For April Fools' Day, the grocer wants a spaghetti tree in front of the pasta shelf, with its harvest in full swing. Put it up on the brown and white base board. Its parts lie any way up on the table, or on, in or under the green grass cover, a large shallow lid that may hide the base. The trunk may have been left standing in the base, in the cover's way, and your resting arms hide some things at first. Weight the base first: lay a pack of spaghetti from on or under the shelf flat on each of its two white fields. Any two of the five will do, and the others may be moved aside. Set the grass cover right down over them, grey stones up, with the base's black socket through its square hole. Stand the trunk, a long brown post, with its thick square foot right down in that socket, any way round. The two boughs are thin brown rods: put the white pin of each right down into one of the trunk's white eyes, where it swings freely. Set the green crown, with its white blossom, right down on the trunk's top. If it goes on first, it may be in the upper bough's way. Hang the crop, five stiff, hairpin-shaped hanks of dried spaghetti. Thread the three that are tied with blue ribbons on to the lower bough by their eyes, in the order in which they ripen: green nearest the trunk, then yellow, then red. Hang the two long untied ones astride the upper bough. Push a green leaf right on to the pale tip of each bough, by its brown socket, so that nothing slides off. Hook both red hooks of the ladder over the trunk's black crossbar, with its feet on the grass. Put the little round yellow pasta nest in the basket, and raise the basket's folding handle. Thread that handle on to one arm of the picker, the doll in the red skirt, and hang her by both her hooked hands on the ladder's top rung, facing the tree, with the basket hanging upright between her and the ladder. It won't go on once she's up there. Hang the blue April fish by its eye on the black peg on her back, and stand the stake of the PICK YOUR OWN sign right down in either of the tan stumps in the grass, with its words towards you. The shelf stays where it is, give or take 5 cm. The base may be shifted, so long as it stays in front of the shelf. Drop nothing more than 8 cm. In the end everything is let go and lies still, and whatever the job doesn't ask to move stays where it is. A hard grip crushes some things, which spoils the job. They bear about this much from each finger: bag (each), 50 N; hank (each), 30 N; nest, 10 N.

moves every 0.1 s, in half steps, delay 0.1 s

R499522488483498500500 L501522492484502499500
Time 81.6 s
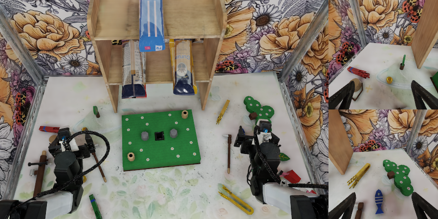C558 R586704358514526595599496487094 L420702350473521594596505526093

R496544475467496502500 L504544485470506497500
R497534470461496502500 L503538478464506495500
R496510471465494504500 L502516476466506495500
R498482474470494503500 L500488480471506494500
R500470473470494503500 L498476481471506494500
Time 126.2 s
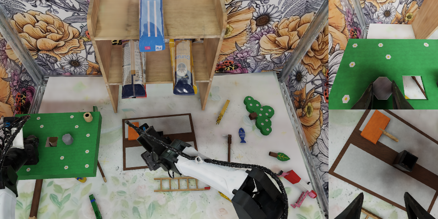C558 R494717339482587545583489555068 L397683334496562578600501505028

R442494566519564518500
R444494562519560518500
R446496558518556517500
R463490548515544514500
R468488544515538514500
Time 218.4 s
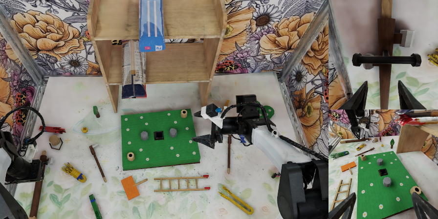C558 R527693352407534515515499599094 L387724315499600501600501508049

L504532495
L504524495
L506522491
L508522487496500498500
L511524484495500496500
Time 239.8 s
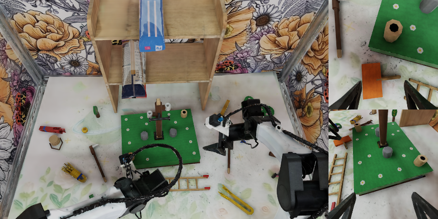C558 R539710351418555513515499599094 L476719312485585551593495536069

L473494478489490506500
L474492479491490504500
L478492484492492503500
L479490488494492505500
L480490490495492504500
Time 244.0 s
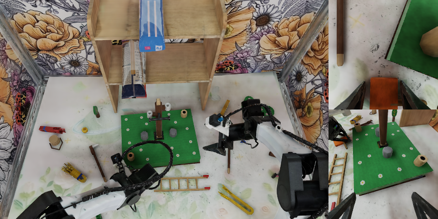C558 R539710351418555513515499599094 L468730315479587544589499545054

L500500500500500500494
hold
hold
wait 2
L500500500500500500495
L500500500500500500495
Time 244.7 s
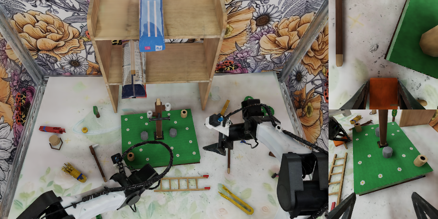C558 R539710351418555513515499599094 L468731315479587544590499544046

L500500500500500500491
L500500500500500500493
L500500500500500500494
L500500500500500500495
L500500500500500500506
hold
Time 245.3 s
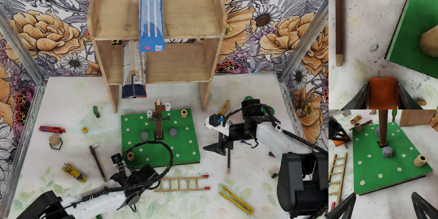C558 R539710351418555513515499599094 L468731315479587544590499544043

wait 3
R495488504504512499491 L492482483491498502500
R490476510509524498491 L483464468482498506500
R482462483510532497483 L496448468480496497500
R478444467515534496483 L512438473482494486500
R476440461515530496489 L521442482486492481500
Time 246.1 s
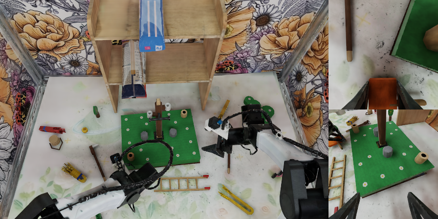C558 R538709347419555520523500597076 L467727313478590538589503545043

R480446460514532495500 L530450483485490476500
R486456458511534494500 L534456482481488474500
R487464450508536494500 L538458484480488470500
R489460448512538493500 L544456485480486467500
R490458453515540494500 L548456484476486465500
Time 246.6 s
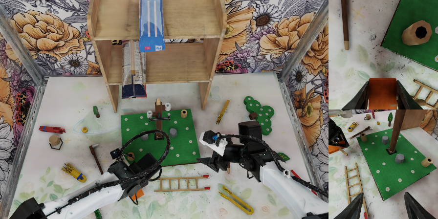C558 R532701332423555533536495593069 L473719312489595529587495550043

R494462459514540495500 L547458482478488467500
R495458464516540495500 L548460484478488467500
R494458462516538495500 L547464482476488468500
R494460462518536497500 L546464485476488468500
R496456461517536500500 L551462484475486466500
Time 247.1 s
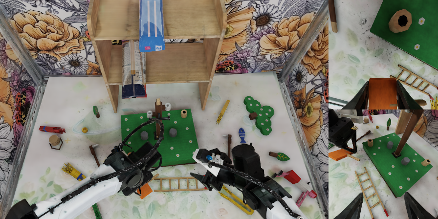C558 R526693318430554546546486587069 L481712311505598518581486557043

R497458462517536500500 L555460484472486463500
R501464474516534501500 L548466484476488468500
R499462476514530502500 L552462486475488466500
R496464475514528505500 L555460486474486465500
R497464482514524505500 L552462489476488468500
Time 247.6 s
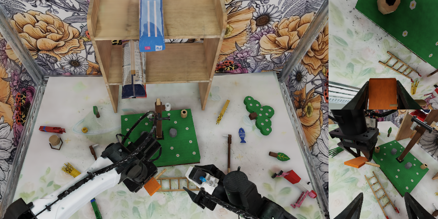C558 R521687305433550554551479583069 L489705310521597507573479565043

R496458485513522508500 L553460490478488467500
R500456497514522509500 L550462493478490467500
R499452498513522510500 L548462494479490468500
R494446499515516514500 L542464496482492473500
R495444504514514515500 L538468494485494476500
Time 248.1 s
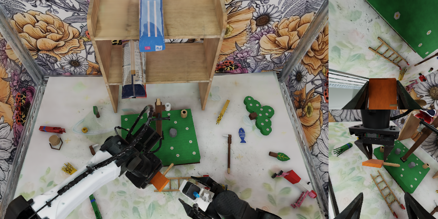C558 R518686297435550556552475582069 L496700310537593499564475572043

R496444508512512516500 L532472496489496478500
R495444506512510516500 L528476497490496483500
R494444505512508516500 L527476500492496483500
R492448503511508514500 L528474501492496483500
R496448508509508516500 L526476501494498485500
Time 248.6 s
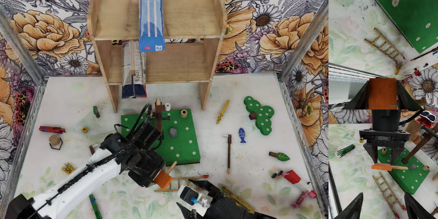C558 R516685295434549556550474582069 L499698310543590495561475576043

R497450512509510516500 L522476503495498484500
R501454514509512516500 L522476503495498486500
R501456514509512516500 L520478503496498488500
R501456514509512516500 L520480503498498487500
R502456516508512514500 L517484500497500490500
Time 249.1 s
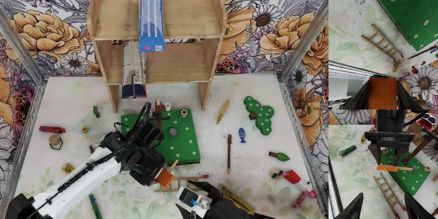C558 R515684294433548556550474582069 L500696310546589494559475577043

R499458516508510514500 L516484501497500490500
R498466511507506512500 L516484501497500490500
R498480507504504509500 L516484501497500490500
R498490504 L513486500498500491500
L510490503501500494500
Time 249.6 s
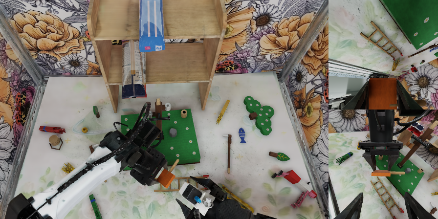C558 R516679296433542561556474579069 L501695310548587493558474577043

L507494502
R499504498 L504496502
R499504498
R499504498
R499504498
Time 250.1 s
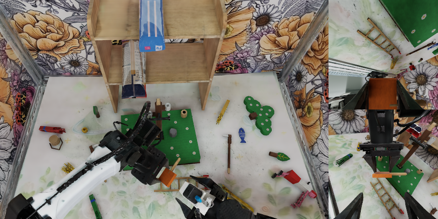C558 R516678296433541562556474578069 L502694310550586493557473578043

R499504498
R499504498
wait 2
R477496510504496505500
R458492521507494510500
R458488521508494511500
R462504523506496505500
R471512522
R477514520504498502500
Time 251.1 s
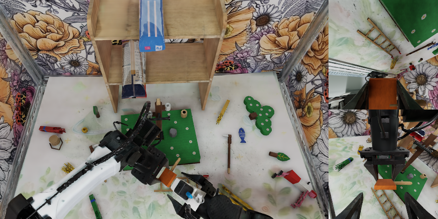C558 R509678299431538561556475579069 L502694310550586493557473578043

R482520519
R485520516500498497500
R489520516
R493518510
R497514510502498496500
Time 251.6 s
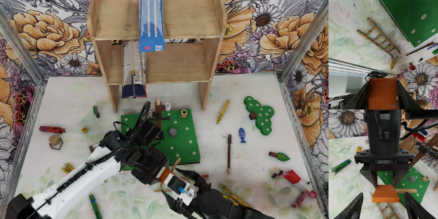C558 R505681302431539562557475579069 L502694310550586493557473578043

R499516508501500494500
R501522512500500493500
R501526512500502493500
R503518510
R502512506
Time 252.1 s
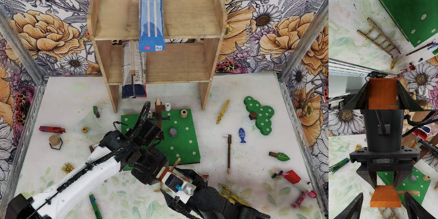C558 R504683304432540562557475579069 L502694310550586493557473578043

R504510505
R505510504502500496495
R505510504502500496495
R506510505501500494491
R506510505501500494491
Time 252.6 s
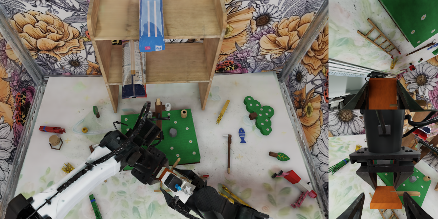C558 R504683304432540562557475578063 L502694311550586494557473578043

R505512504499500496491
R502510499500498497491
R500508497499498498493
hold
hold
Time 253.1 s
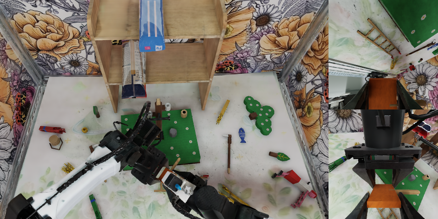C558 R505685305433541562556473578048 L502694311550586494557473578043

hold
hold
R500498500500500500495
R500498500500500500495
R500498500500500500491
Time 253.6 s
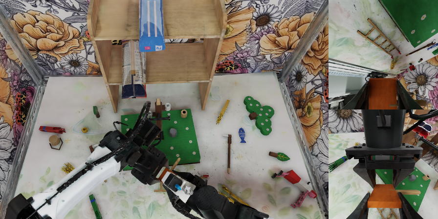C558 R505685305433541562556474579045 L502694311550586494557473578043

R500498500500500500493
R500498500500500500494
R500498500500500500495
R500498500500500500506
hold
hold
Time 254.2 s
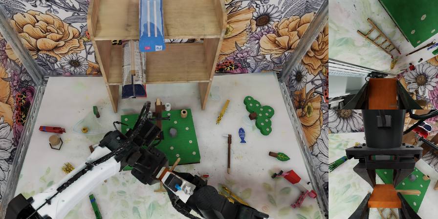C558 R505685305433541562556474579043 L502694311550586494557473578043

hold
hold
L500500500500500500520
L500500500500500500520
L500500500500500500513
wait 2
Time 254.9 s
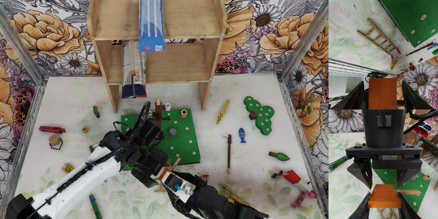C558 R505685305433541562556474579043 L502694311550586494557473578061

hold
L484488489494502502500
L470476480491504504500
L465460484492504503500
L466448491
L472448493499504498500
L476450491
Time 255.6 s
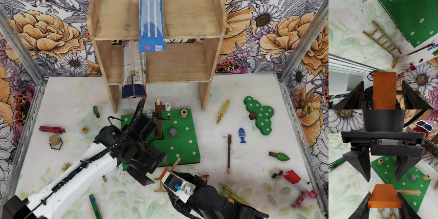C558 R505685305433541561556474579043 L498690311548588492558475578061

L480460493499502496500
L483462498501500494500
L490470497
L495476494
L497482490
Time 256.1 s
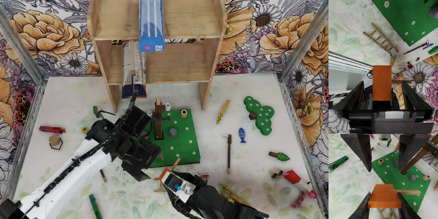C558 R505685305433541561556474579043 L496685313548588494557474578061

L497484490
L497484490
L498486491
L499490496
L500496497
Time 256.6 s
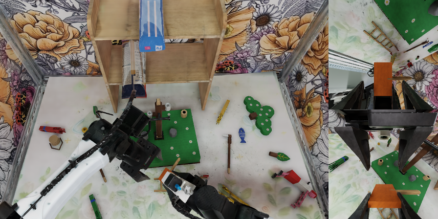C558 R505685305433541561556474579043 L495683311549587493557473577061

hold
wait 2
R508504491499508498500 L498502507507502510500
R518508481499514496500 L497502512513506518500
R521504472498516494500 L494504519519510526500
R521502464499514496500 L492514523521512532500
